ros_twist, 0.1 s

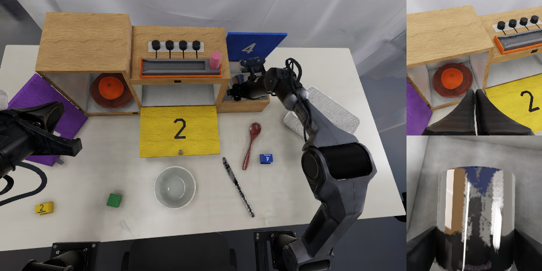R 505 -223 57, 33 16 -93, 19 -98 -10, 67. L 310 208 361, 79 -23 -57, -28 -96 0, 0. Camera 150 -6 707, 29 -10 -95, -5 -99 9

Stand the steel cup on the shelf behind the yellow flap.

right_twist: {linear: {x: 0.001, y: -0.001, z: 0.073}, angular: {x: 0.00, y: 0.00, z: 0.00}}
right_gripper: {position: 0.026}
left_twist: {linear: {x: 0.000, y: 0.000, z: 0.000}, angular: {x: 0.00, y: 0.00, z: 0.00}}
left_gripper: {position: 0.000}
